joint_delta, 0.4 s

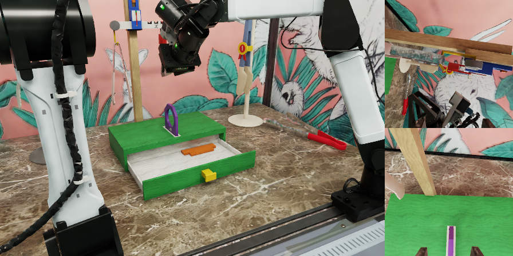R joints 47 116 113 -44 29 30, 426 30 252, 76 10 -65, 10 -99 -3, 35. L joints 10 91 85 -19 62 -73, 437 231 361, 58 -80 -19, 19 -9 98, 48. Camera -320 291 410, 84 -37 -38, -40 -91 0

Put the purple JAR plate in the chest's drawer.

R497553581337438545499 L500500500500500500499
